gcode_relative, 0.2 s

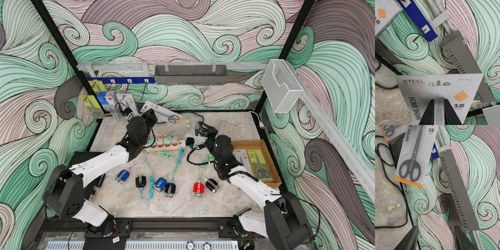R 373 -116 287, 88 48 -1, 18 -31 93, 46. L 460 123 307, 99 -7 -8, 2 -59 81, 12. Camera -108 -69 883, 64 1 -77, 0 -100 -1

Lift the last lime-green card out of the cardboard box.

T1 G91 G1 X-6.2 Y-27.2 Z-3.5 A0.1 B7.3 C-3.9 S45.8
T2 G91 G1 X5.0 Y23.9 Z4.5 A8.2 B-0.1 C-0.1 S6.1
